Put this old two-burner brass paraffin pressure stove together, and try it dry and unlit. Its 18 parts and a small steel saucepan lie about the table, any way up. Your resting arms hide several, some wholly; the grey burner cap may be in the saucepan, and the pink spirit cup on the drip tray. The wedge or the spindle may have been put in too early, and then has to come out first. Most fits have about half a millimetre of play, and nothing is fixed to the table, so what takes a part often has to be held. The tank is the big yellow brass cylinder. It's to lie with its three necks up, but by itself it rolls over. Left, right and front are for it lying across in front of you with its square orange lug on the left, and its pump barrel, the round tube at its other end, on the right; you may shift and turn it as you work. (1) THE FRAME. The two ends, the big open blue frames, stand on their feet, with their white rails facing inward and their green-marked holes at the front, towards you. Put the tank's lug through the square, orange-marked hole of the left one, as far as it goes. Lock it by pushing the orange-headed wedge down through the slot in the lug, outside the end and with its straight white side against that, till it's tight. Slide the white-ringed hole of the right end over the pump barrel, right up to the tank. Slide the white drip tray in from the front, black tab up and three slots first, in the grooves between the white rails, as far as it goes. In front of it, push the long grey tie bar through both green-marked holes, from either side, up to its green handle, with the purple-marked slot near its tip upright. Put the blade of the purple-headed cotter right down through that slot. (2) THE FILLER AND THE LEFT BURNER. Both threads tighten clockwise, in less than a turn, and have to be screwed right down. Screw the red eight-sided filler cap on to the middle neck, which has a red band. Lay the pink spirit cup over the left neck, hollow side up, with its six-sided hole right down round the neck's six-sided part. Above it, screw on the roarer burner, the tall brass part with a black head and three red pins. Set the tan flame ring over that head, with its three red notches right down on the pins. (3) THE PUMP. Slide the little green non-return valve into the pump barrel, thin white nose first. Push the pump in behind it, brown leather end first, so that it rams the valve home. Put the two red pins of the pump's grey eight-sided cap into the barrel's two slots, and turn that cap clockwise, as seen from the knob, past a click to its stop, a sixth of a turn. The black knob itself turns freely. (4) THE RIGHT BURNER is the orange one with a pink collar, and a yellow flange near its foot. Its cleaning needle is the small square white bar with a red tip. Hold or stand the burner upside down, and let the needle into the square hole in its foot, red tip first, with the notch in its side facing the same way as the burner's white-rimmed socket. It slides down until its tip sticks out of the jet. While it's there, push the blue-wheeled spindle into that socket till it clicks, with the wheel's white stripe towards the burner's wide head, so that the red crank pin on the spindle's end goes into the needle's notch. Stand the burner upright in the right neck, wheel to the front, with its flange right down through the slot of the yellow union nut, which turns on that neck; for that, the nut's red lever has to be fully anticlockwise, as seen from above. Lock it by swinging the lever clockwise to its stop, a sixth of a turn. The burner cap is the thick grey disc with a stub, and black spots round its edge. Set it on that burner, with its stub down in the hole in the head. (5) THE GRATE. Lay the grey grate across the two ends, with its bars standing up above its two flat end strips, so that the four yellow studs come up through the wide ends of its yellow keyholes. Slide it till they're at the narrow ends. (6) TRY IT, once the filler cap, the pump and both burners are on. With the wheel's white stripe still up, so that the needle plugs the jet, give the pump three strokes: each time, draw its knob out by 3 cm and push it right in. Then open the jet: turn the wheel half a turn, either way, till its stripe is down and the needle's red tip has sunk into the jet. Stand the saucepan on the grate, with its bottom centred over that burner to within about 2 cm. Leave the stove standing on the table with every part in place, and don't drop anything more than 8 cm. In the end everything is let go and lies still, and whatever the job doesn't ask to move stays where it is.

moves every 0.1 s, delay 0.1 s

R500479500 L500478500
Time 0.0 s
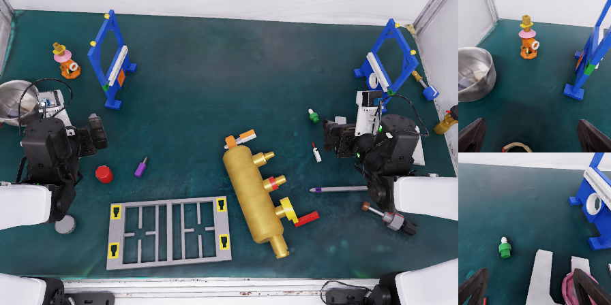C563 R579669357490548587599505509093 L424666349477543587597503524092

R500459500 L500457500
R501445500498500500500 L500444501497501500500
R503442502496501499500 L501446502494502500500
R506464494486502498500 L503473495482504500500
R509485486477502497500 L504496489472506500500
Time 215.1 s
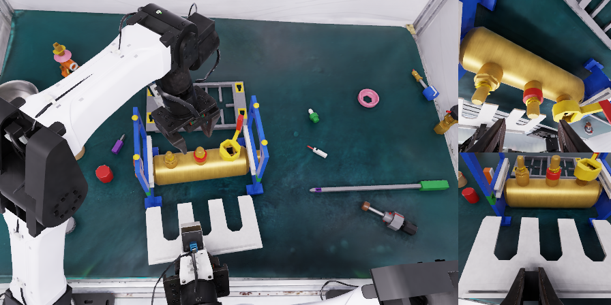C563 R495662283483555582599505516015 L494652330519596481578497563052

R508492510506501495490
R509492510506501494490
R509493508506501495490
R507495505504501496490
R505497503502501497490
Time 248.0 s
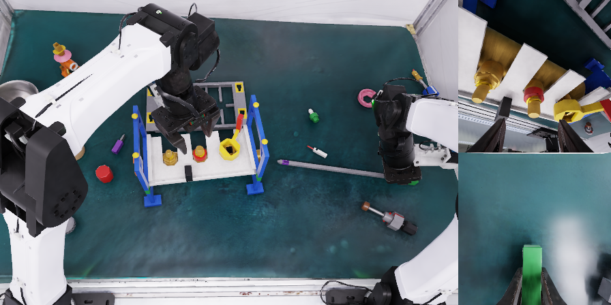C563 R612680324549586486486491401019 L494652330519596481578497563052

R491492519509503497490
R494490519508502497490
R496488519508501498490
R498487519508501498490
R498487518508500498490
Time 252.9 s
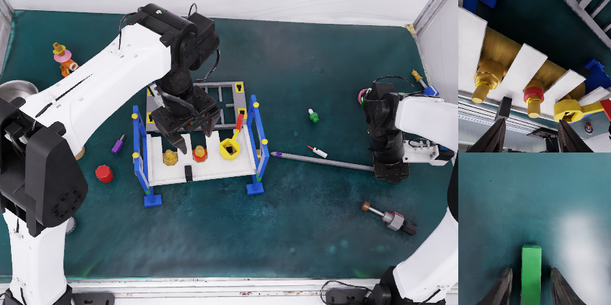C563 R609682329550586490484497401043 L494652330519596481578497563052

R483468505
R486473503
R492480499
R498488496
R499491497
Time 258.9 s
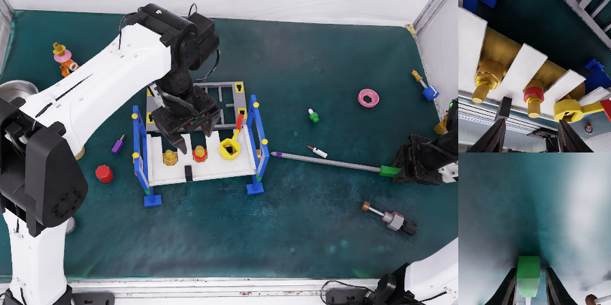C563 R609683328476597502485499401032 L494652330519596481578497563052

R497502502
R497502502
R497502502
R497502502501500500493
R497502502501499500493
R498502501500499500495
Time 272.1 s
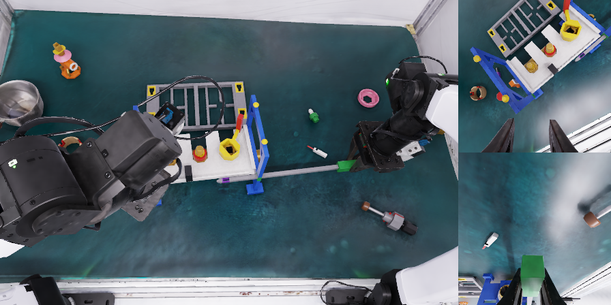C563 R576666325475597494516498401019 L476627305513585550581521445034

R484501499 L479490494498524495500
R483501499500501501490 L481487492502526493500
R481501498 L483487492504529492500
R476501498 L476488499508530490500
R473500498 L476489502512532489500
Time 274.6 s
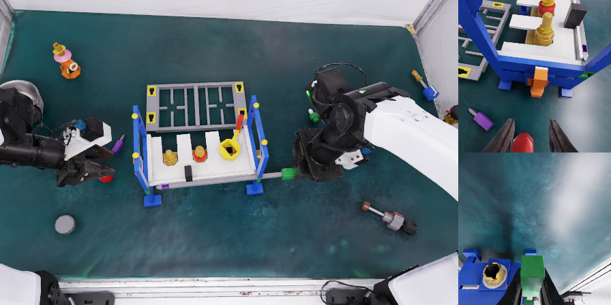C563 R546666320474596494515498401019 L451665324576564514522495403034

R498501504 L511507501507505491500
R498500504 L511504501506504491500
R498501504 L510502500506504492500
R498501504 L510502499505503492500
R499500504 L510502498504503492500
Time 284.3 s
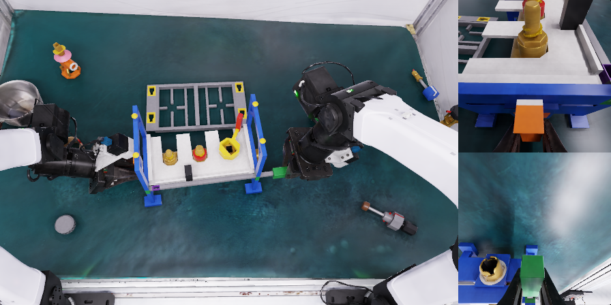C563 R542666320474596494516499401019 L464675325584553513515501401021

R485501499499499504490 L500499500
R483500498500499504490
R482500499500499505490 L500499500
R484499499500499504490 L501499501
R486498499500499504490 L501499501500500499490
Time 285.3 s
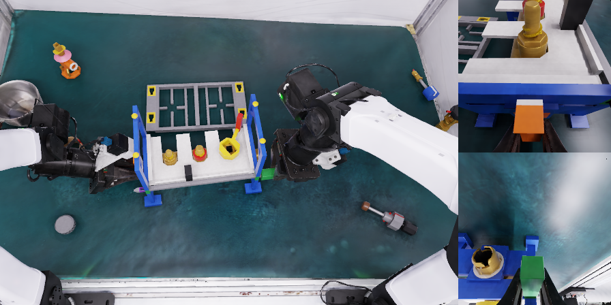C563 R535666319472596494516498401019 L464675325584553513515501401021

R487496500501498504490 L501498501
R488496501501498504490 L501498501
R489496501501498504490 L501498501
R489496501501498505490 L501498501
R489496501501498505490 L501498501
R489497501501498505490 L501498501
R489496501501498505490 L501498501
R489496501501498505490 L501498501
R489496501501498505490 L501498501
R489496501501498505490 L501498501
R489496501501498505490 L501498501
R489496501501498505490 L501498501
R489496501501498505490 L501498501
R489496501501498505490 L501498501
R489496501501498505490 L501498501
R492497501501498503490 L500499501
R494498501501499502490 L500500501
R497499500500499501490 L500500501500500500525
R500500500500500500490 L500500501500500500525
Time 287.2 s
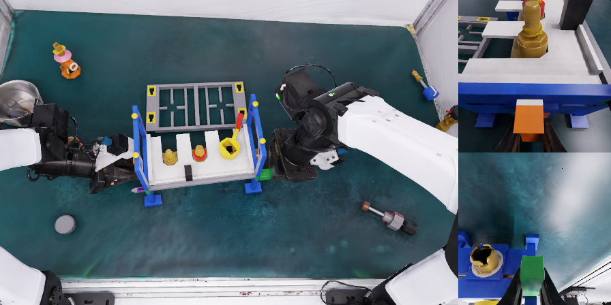C563 R534666319472596494516498401019 L464675325584553513515501401022

L495497500500500500521
L489492500
R500500500500500500525 L479485498
R500500500500500500525 L472481496
R500500500500500500522 L475483493
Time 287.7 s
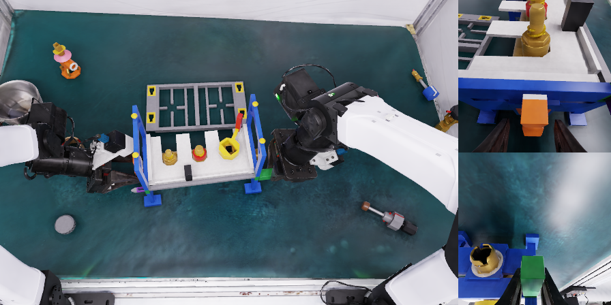C563 R533666320471596494516499401031 L461673325584553513516498401044

R507494500 L486488491502503501500
R510488499 L495493489501504501500
R512483499 L497494492502503501500
R512481499 L496494496503502501500
R513481499 L496495498503502501500
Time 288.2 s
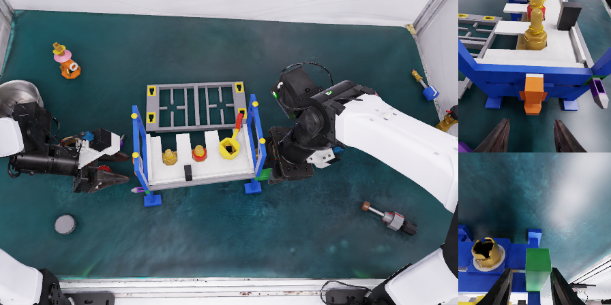C563 R532665320470595494516499401043 L457671324584552512516497401044

R513481498 L496495498503502501500
R512481497 L496495499503501501500
R512481497 L497496499
R512481497 L499497499
R512482497
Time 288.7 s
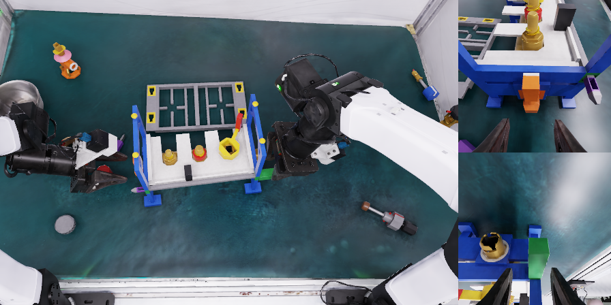C563 R533661321471595493516498401043 L457670323584552512514499401044

R511485497
R510488496
R509489497 L500502499
R509490497
R509489498 L500502499
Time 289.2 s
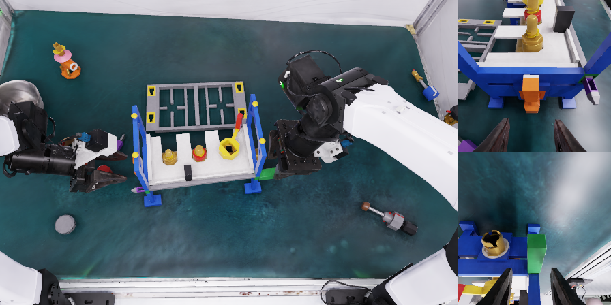C563 R534660320471595493516497401043 L457669323584552512514501401044

R508489498
R507491498
R505495499
R503499499
R502501500
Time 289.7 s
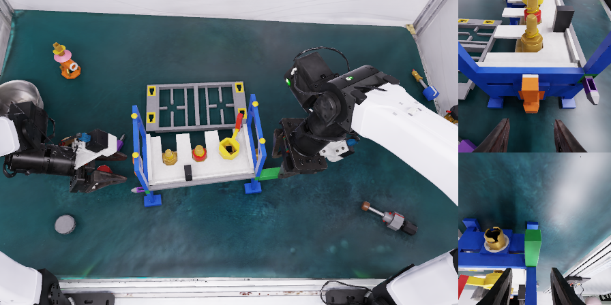C563 R536657320471595494516498401043 L457669323584552512514500401044

hold
hold
hold
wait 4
L497480508495497505500
L495461516490494511500
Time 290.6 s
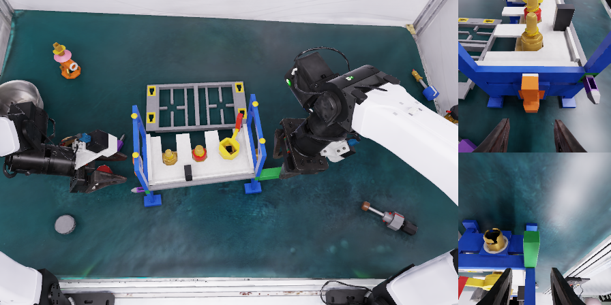C563 R536657319471596494516498401043 L456670323584553512515500401044

L493449518487490515481
L494449512484487516481
L495466498480483516490
L493479494478480516500
L492491496481478516500
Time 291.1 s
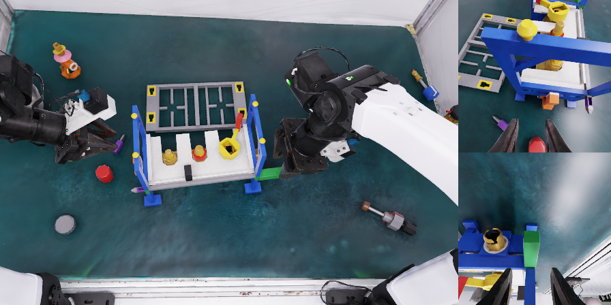C563 R536657319471596494516498401043 L454652330571568517528494404026

L489496501485477516500
L488504506489475515500
L487509511492474515500
L487516516496473513500
L486523518498472512500
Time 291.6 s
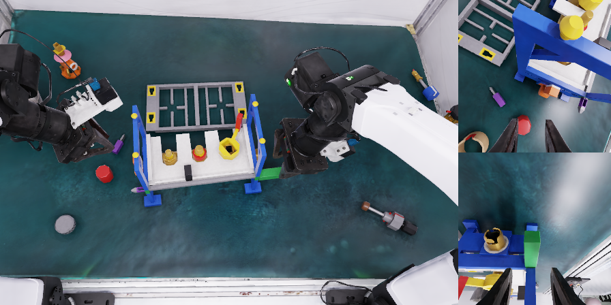C563 R536657320471596494516498401043 L452652329552583519554485417026

L485527522501471511500
L485527526504471510500
L487524528508472509500
L488519527509475507500
L490513527510478505500
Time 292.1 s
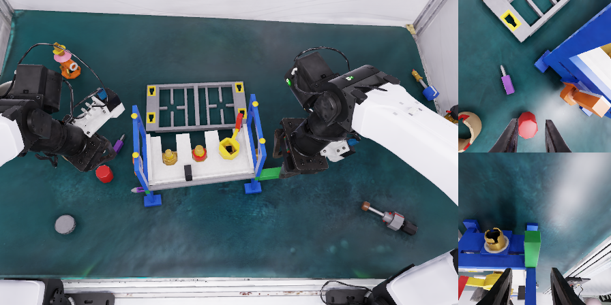C563 R536657320471596494516498401043 L448665330534590528579489439026

L491504525510484504500
L493502523510487503500
L495503519509489502500
L496504516508490502500
L496503515508491502500
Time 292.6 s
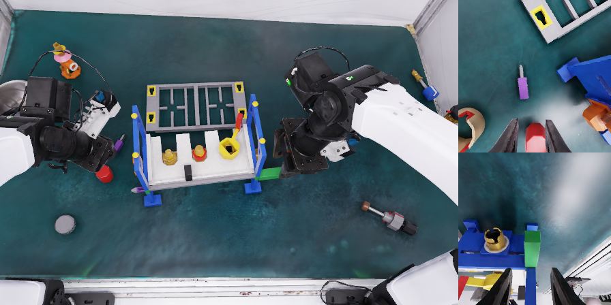C563 R536657320471596494516498401043 L445671334524590537589495454026

L496502516508491502500
L496502516508492502500
L497502515508492502500
L498500514507494501500
L498498513506496501500
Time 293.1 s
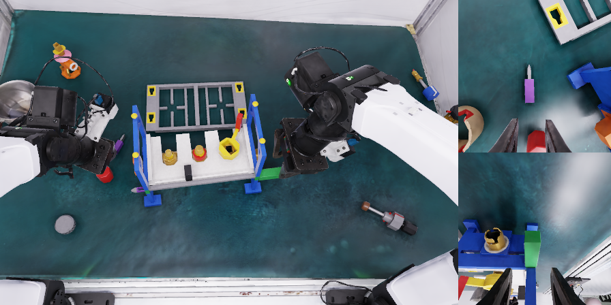C563 R536657320471596494516498401043 L444674335519589542593498462026

L498496513505498501500
L499496511505499501500
L499497510504499501500
L499497510504499501500
L499497508503499501500
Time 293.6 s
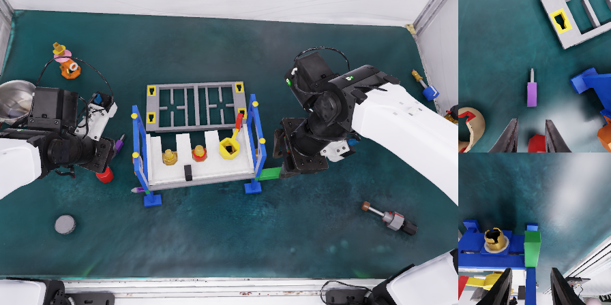C563 R536657320471596494516498401043 L444674336518588545593499464026

L500499506
L500500504
L501500502
hold
L500498501
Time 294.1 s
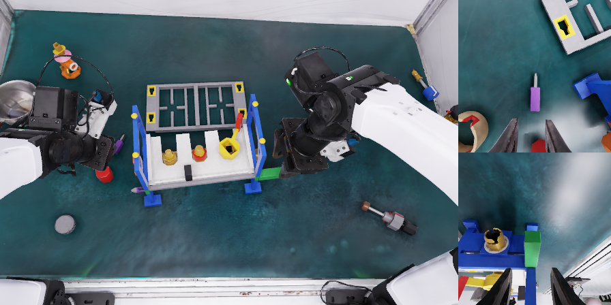C563 R536657320471596494516498401043 L444674337517587546594500465026

L500498501
L500498501
L500498501
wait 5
L503506503
L506512506
L506511506
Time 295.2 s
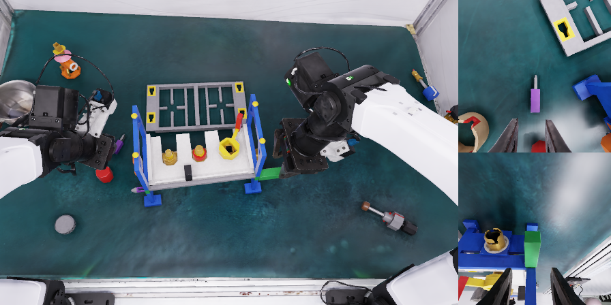C563 R536657320471596494516498401043 L444674338517587546594500465026

L505511508
L503508510
L503510511
L503510510
L502505508
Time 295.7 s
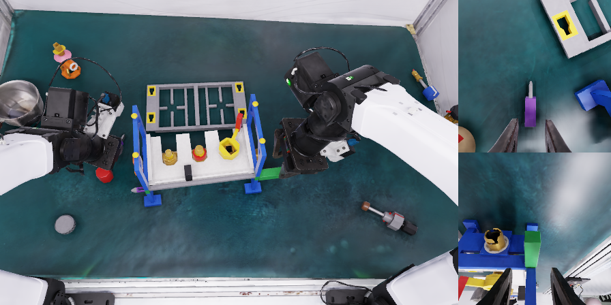C563 R536657320471596494516498401043 L446679340518588545593499465026

L502504508
L502504508
L502507508
L502507506
L501505506
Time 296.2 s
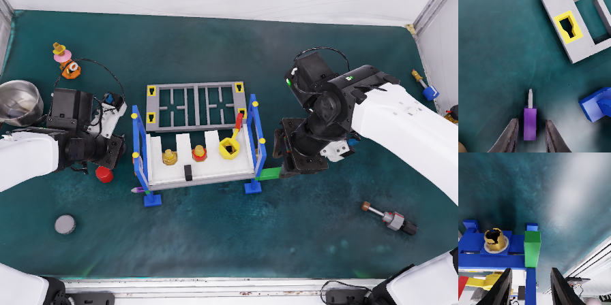C563 R536657320471596494516498401043 L447681341518587545594499465026

L501503505
L501502504
L501501503
L500501502
L500501502
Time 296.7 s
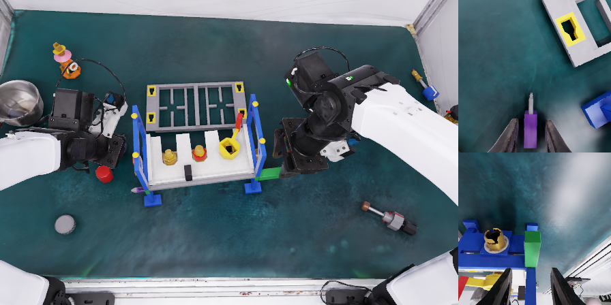C563 R536657320471596494516498401043 L447682342518587546594499465026

L500501502501500501493
L500501501500500501493
hold
hold
hold
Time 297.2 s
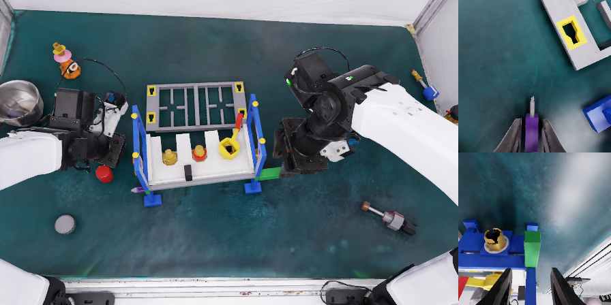C563 R536657320471596494516498401043 L447682343517587547594501465019

hold
L500501498499500500490
L500501498499500500490
L500501498499500500495
L500501498
L501501498
L501501498
L500501498499501500488
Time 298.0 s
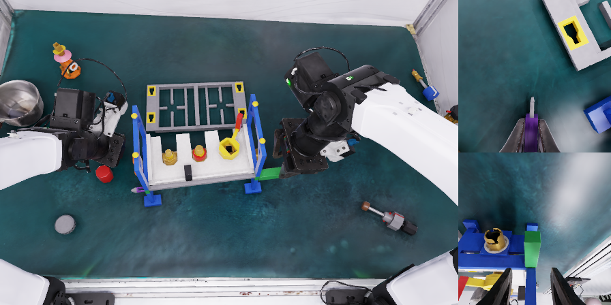C563 R536657320471596494516498401043 L447682343517587547594501465012

L500501498500501500488
L500501499500501499489
L500501498500500499489
L500501498500500500489
L501501498
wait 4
L500501498
hold
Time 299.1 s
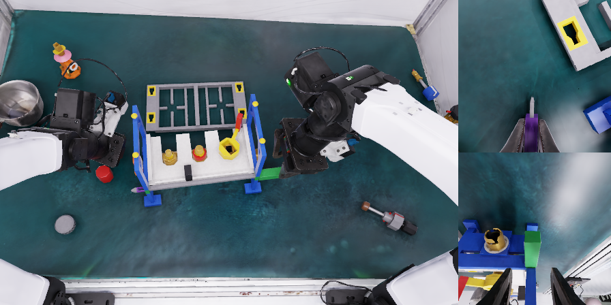C563 R536657320471596494516498401043 L447682343517587547594501465011

L500501498
hold
L500501498
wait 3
R504481488502497498507 L500490497498499499490
R508462476504493497507 L501478495497498498490
R509453469507488494500 L505472487494494492490
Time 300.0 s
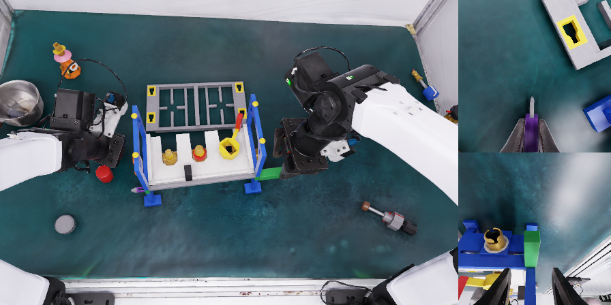C563 R536656319472596494516498401047 L447682342516587546594501465011

R507452466511482492500 L510467485494489487490
R505466470511479489500 L513466484494485483490
R505479475511479487500 L515468481492483482490
R504487483512479486500 L515471479490482481490
R502488488514479487500 L515471477489481481490
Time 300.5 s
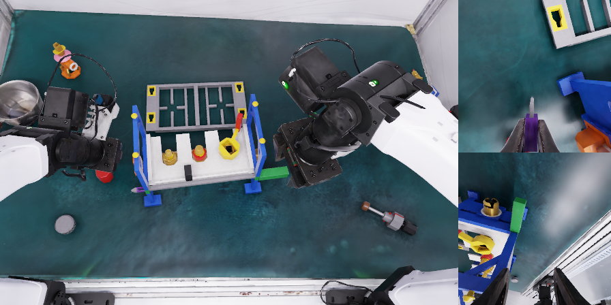C563 R535641310480598501538509408049 L449674332523590538597484479011

R498487493516478489500 L514471475489480481490
R496488496516478489500 L514471474488480481490
R492489499517478490500 L513471473488480481490
R490490500518478490500 L513473471486481482490
R486492502518479490500 L512474469485481482490
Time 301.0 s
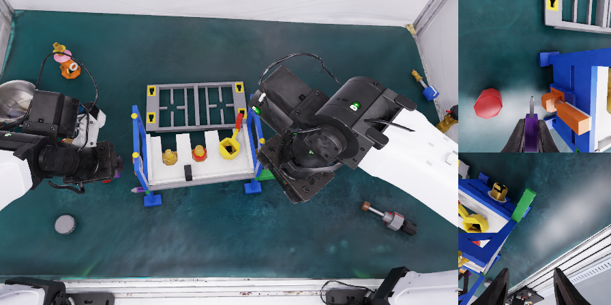C563 R531639306490599513564516425049 L454666321533589531593463506011

R483493505519479491500 L511474468485481482490
R478494506519479492500 L511474467484481483490
R475497507520479492500 L511474466484481483490
R471498506520479492500 L510475464483481483490
R468498506521479492500 L509475463483481483490
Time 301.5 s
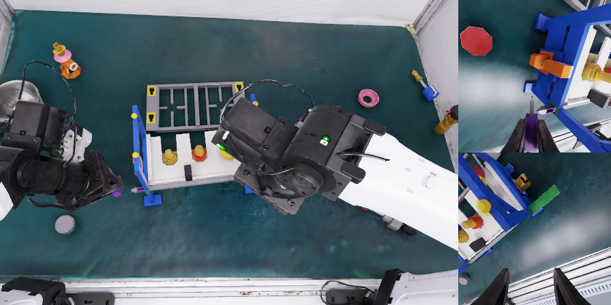C563 R524638304495596529584520449049 L458658308544587523580450533011

R466500504521480493500 L508476462482481483490
R463500503522480494500 L507477461481481483490
R461501501522480494500 L506479459481481483490
R460504499522480494500 L506481458481481482490
R460508495522481494500 L506486459483481482490
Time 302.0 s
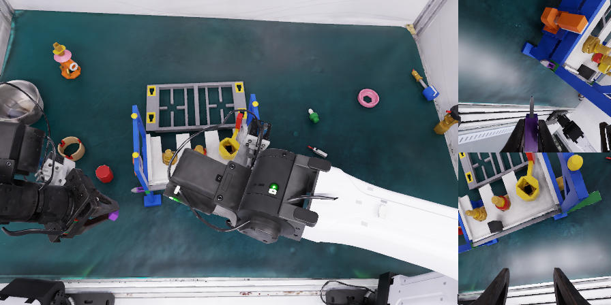C563 R510640301492588546596520479049 L460651293555581518560446559011

R460510493522482495500 L506490461484481482490
R471507496518487496500 L505493472487486486490
R472509494517489497500 L505498481489486487490
R471511492518489498500 L504505488489486487490
R473512490517489498500 L503507491492486489490
